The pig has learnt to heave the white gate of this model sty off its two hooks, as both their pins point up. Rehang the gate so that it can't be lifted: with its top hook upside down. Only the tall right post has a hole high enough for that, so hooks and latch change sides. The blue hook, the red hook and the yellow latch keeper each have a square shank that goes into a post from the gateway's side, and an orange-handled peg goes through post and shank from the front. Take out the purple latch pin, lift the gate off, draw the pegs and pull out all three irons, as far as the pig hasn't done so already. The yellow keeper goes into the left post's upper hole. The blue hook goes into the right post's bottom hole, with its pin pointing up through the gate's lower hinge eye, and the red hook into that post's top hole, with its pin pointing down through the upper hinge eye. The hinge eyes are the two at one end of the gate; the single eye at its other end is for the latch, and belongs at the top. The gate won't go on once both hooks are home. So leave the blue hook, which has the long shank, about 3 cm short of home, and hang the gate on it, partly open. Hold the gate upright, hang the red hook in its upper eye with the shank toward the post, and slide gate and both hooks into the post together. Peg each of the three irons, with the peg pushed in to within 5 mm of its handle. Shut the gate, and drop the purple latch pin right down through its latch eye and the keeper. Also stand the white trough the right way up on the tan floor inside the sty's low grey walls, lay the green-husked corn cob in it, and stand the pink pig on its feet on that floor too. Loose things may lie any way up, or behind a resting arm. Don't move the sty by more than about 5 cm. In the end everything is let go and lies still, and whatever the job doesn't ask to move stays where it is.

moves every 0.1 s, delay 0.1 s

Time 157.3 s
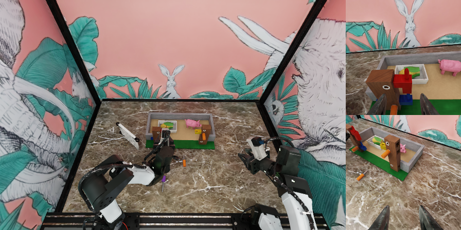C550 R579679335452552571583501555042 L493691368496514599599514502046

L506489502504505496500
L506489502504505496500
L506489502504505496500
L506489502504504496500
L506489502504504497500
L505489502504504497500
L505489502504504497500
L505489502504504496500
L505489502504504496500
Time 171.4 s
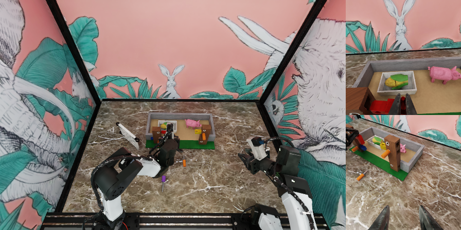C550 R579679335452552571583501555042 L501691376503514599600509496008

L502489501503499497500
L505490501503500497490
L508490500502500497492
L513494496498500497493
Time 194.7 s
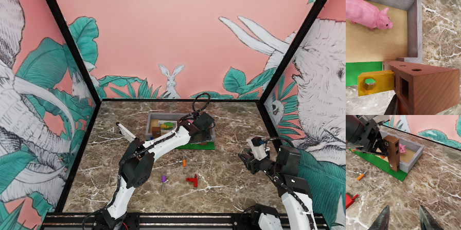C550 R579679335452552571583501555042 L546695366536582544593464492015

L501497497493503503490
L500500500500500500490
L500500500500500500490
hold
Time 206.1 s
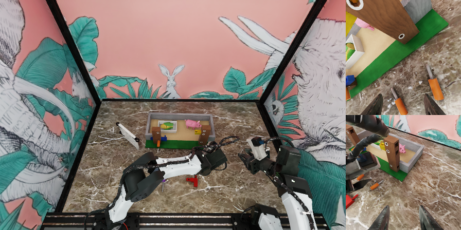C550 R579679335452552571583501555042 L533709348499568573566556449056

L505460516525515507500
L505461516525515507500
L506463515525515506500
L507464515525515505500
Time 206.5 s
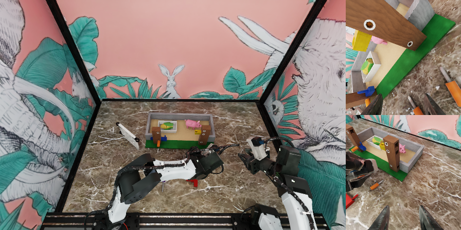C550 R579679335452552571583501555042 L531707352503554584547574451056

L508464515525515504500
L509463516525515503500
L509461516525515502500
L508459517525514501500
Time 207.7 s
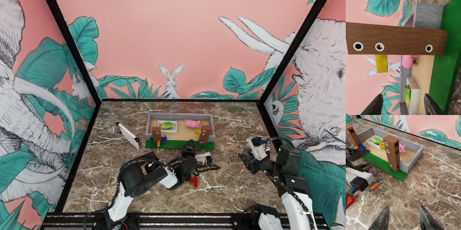C550 R579679335452552571583501555042 L526704364531511594497599489056

L514468508516512497500
L513471505513511495500
L512475505511509494500
L512475506509507493500
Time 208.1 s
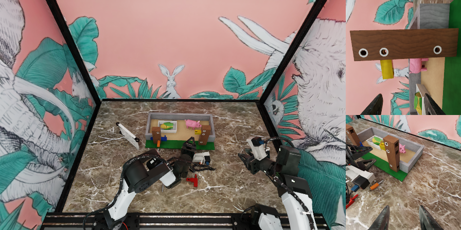C550 R579679335452552571583501555042 L527702367537505593492600498056

L513475508508506492500
L512474507507505491500
L511473505507505491500
L509475502506505491500
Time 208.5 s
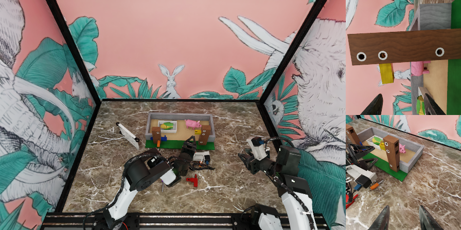C550 R579679335452552571583501555042 L528701369538504592491600499056

L509476501506505491500
L509476501506504491500
L508476501506504491500
L508476501505504491500
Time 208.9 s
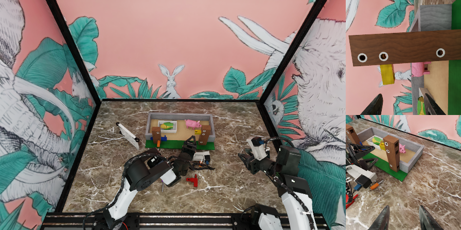C550 R579679335452552571583501555042 L529701369539504592490600500056

L508476501505504490500
L508476501505504490500
L508476501505504491500
L508476501505504491500
L508476501505504490500
L508476502505504490500
L508476502505504490500
L508476501505504490500
L508476501505504490500
L508476501505503491500
L508476501505503491500
L508476501505503490500
L508476501505503490500
L508476501505504490500
L508476501505503491500
L508476501505503490500
L508476501505503490500
L508476501505504490500
L508476502505503490500
L508476501505504490500
L508476501505504490500
L508477502505504490500
L508477501505504490500
L508477501505504490500
L507477501505504490500
L507477502505504490500
L507477502505504490500
L507477501505503490500
L508477501505503490500
L508477501505503490500
L508477501505503490500
L508477501505503490500
L508477501505503490500
L507479500504503491500
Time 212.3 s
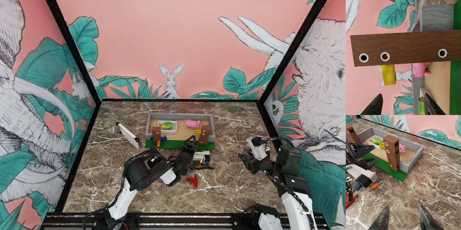C550 R579679335452552571583501555042 L529700369540502592493600501056

L505484500503503493500
L503489499502502496500
L502491500502502497500
L502492500502501497500
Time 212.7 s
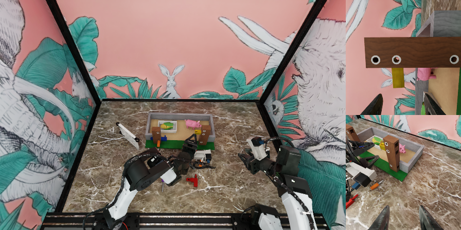C550 R579679335452552571583501555042 L530697369541499591496600503056

L501492500501501497500
L501493500
L501494500
L501494500
L501494500
L501494500
L501494500
L501494500
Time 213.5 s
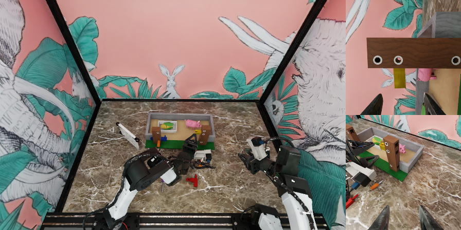C550 R579679335452552571583501555042 L531697369542498591497600503056

L501494500
L500494500
L500495500
L501495502
L502495503
L503495506501501498500
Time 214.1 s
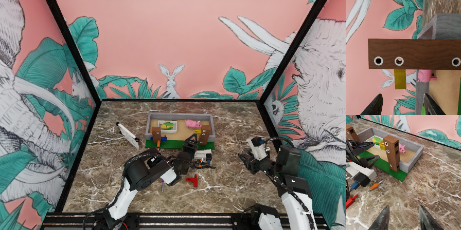C550 R579679335452552571583501555042 L531696369542497591499600504056

L503498507
L502501507500501499500
L503504507
L504507508
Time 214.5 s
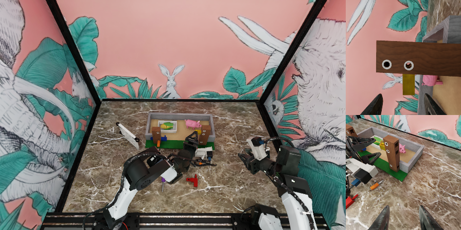C550 R579679335452552571583501555042 L532693371543494590502600506056

L503509508
L503512508498500502500
L502514508497500503500
L503515508497500503500
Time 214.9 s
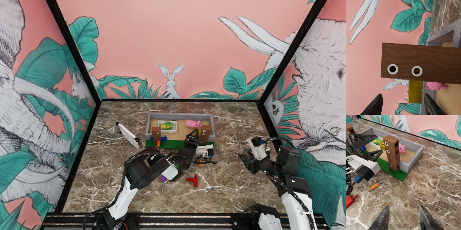C550 R579679335452552571583501555042 L534692374543492590505600507056

L503516509497500504500
L503517509496500505500
L503518508496500505500
L502518507496500505500
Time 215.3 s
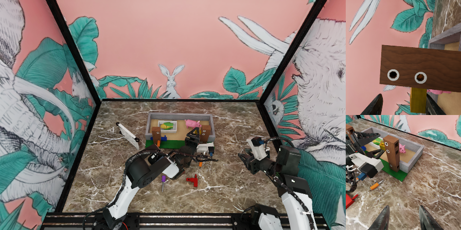C550 R579679335452552571583501555042 L535691376543491590505600507056

L502518506496500505500
L501518504496500505500
L501517503497500505500
L500517502497500505500
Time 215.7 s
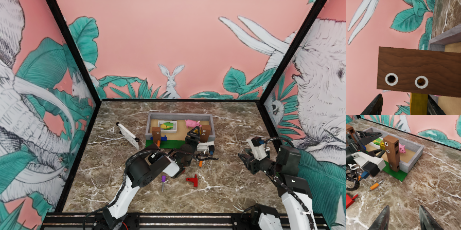C550 R579679335452552571583501555042 L535691377543492590505600507056

L500517502497500504500
L500516502497500504500
L500516502497500504500
L499516502497500504500
L499516502497500504500
L499516501497500504500
L500516501497500504500
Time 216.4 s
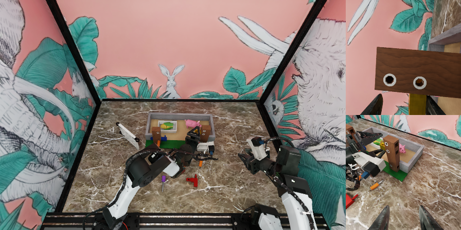C550 R579679335452552571583501555042 L535692377543492590505600507056

L500516501497500504500
L500516501497500504500
L500516501497499504500
L500516501497499504500
L499514501497499504500
L499510501498499503500
L499509501498499503500
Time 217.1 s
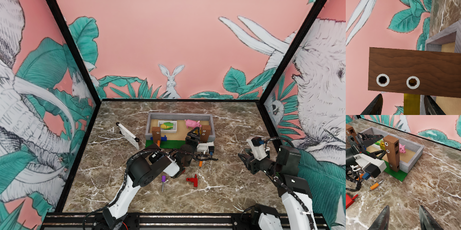C550 R579679335452552571583501555042 L535693378544493590504600506056

L499509501498499503500
L499509501498499503500
L499509501498499503500
L499509501498499503500
L499508501
L499506501
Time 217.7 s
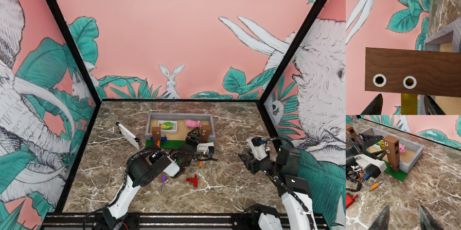C550 R579679335452552571583501555042 L535694378544495590502600504056

L499504501
hold
hold
hold
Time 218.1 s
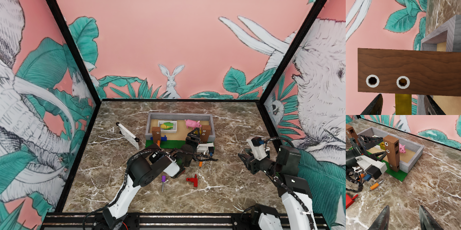C550 R579679335452552571583501555042 L535696378544496590501600503056

L499500500500500500495
L499500500500500500495
L499500500500500500494
L499500500500500500494
L499500500500500500494
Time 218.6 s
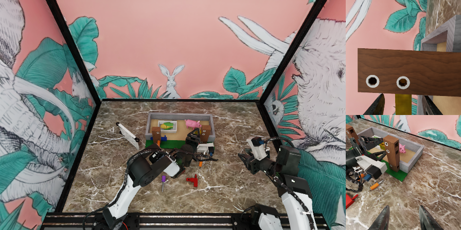C550 R579679335452552571583501555042 L535696378544496590501600503049

L499500500500500500494
L499500500500500500494
L499500500500500500494
L499500500500500500494
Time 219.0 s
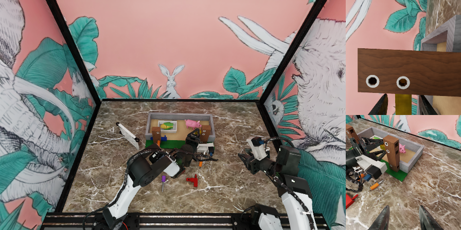C550 R579679335452552571583501555042 L535696378544496590501600503041

L499500500500500500494
L499499500500500500494
L499499500500500500494
L499500499500500500494
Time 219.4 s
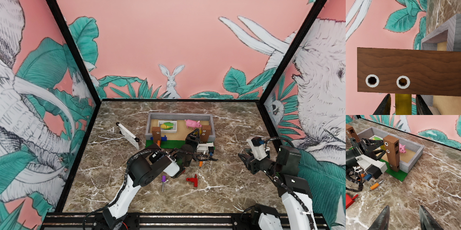C550 R579679335452552571583501555042 L535696378544496590501600503033

L499500499500500500494
L500500499500500500494
L500500499500500500494
L499500499500500500494
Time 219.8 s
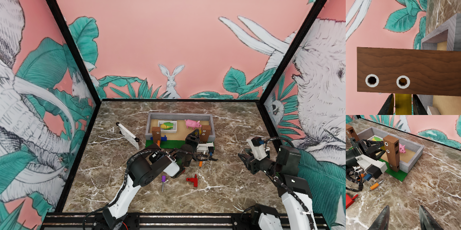C550 R579679335452552571583501555042 L535696378543496590501600503024

L500500499500500500494
L500500499500500500494
L500500499500500500494
L500499499500500500494
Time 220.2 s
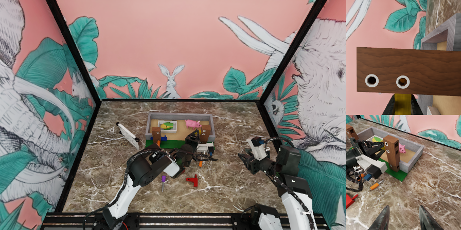C550 R579679335452552571583501555042 L535696378543497590501600503018

L500499499501500500495
L500499499501500500495
L500499499501500500507
hold
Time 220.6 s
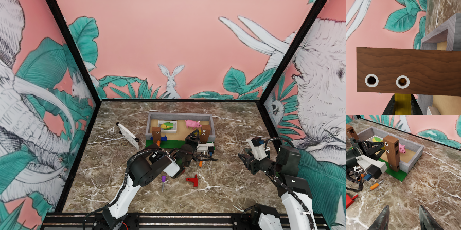C550 R579679335452552571583501555042 L535696378543497590501600503018

hold
hold
L499498498501500503509
L497497497501499505500
L494497497501499505500
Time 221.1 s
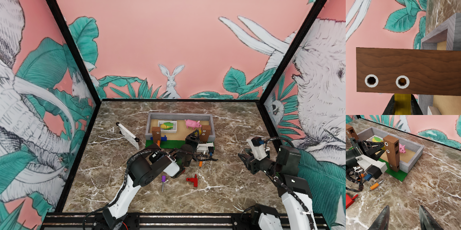C550 R579679335452552571583501555042 L535696378543496590499600504018

L491497497500499504500
L490498497
L489498498
L488498499
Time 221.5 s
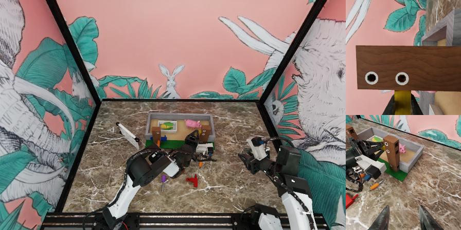C550 R579679335452552571583501555042 L534695378543496590498600505018

L488498499
L487498499
L487498499
L488498499
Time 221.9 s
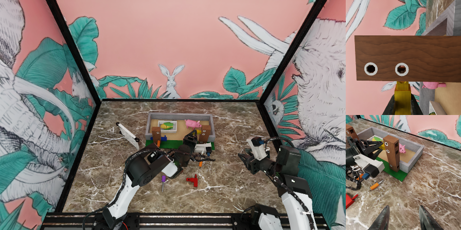C550 R579679335452552571583501555042 L531696378542496591498600505018

L488497499
L488497499
L491496498
L496490497
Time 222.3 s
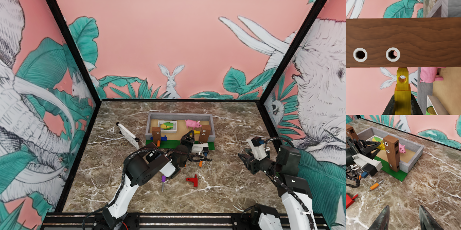C550 R579679335452552571583501555042 L527698378541499591495600503018

L499486497
L500486497501502499500
L500486497501502499500
L500485498
L500485497
L500485497501502498500
L500485497502502498500
L500485497502502498500
L500485498502502498500
L500485498501502498500
L500485497501502498500
L499485498
L499485498
L500485498
L499485497
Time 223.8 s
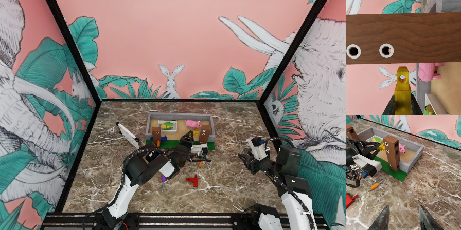C550 R579679335452552571583501555042 L527699378541500591494600503018

L500485497
L499485497
L500485498
L500485498
L500485498502502498500
L500485498
L500485498
L500485498
L499485498
L499486498
L500489499
L500493499
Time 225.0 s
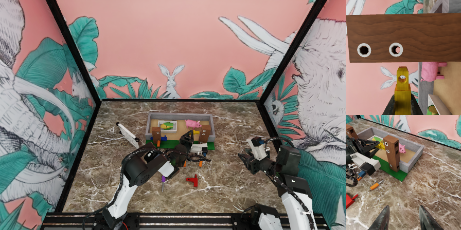C550 R579679335452552571583501555042 L527696378542498591496600504018

L500495499
L500495499
L497495499500500499490
L494495499
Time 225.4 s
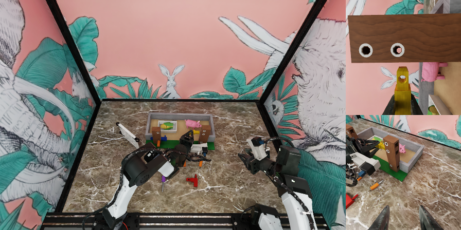C550 R579679335452552571583501555042 L527696378542498591495600504018

L490495500498499494490
L488493501497498489490
L488492502495497482490
L489491502494496477490
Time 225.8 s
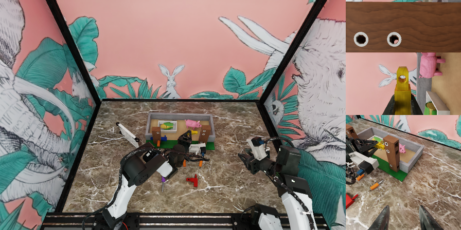C550 R579679335452552571583501555042 L524698378541500591500600500018

L489490502493495473490
L489489503493494471490
L487489503493493470490
L486489504493493469490
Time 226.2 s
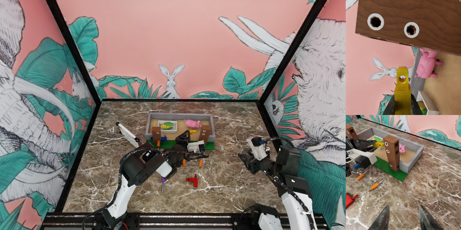C550 R579679335452552571583501555043 L523698378537499593522597493018

L486490504493492469490
L486491504494492468490
L486491503494492468490
L487492503495492468490
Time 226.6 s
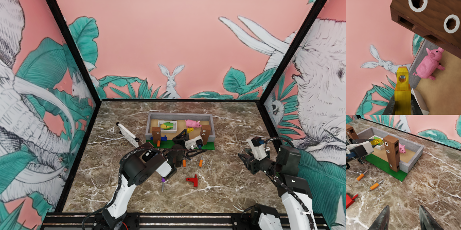C550 R579679335452552571583501555043 L520697379531497595547587488018

L487494503495492469490
L487495502495492469490
L487496502495492469490
L487498502495493469490
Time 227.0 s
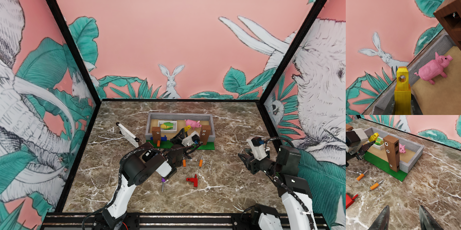C550 R579679335452552571583501555043 L518695380523494597570571488018

L488498502495493469490
L488499502496493469490
L487500501496493470490
L488500501497493470490
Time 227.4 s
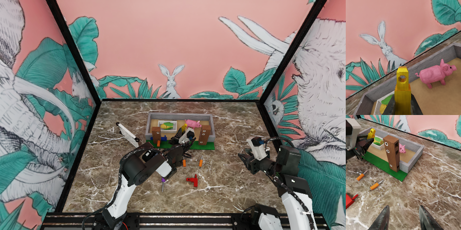C550 R579679335452552571583501555043 L516694380515494599587548490018

L488501501497493470490
L488502501497492470490
L488503501497492470490
L488503501498493471490
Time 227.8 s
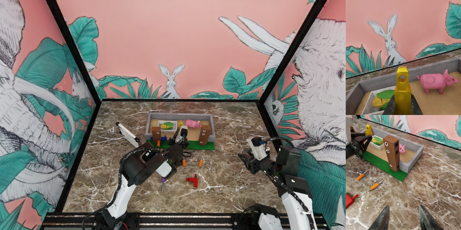C550 R579679335452552571583501555043 L513693381507493600597522495018

L489503501499493471490
L490503500499493471490
L490505500499493471490
L491506500499493471490
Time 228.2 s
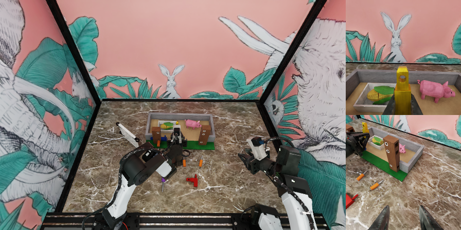C550 R579679335452552571583501555043 L510692381499493600600494501018

L493506500500494471490
L495506500501494472490
L498506499503494472490
L500507499503494472490
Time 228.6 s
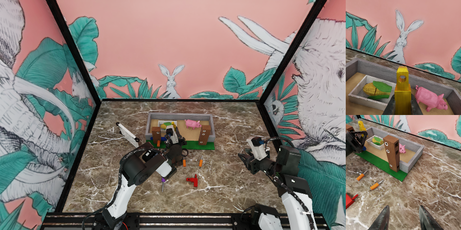C550 R579679335452552571583501555043 L507691381491492599594466506018

L501509499503494473490
L502508497503495473490
L502508497503495473490
L502510497503495473490
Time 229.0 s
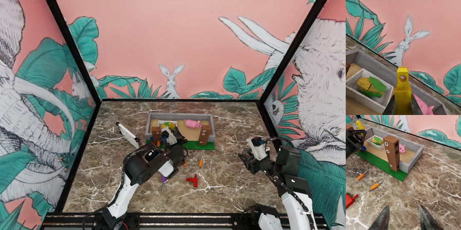C550 R579679335452552571583501555043 L506690381483491598580441508018

L503510497503495473490
L503512497503495474490
L503512497503495474490
L502512497502495474490
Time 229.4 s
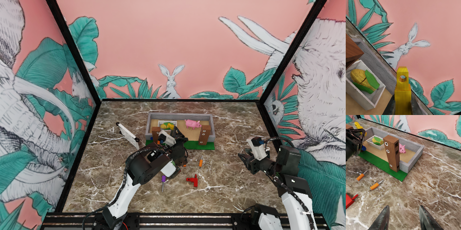C550 R579679335452552571583501555043 L506689381476491597560421508018

L502513497502495475490
L503513497502495475490
L504515497501495476490
L504517497500495477490
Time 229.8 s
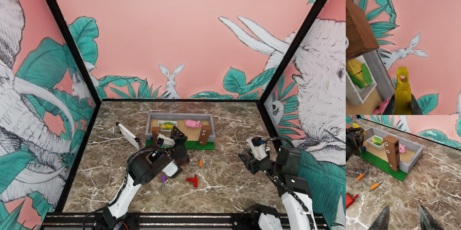C550 R579679335452552571583501555043 L504687380470493595534406504018

L503518497500495479490
L502517497500495480490
L499515498499496485490
L497514498498497489490
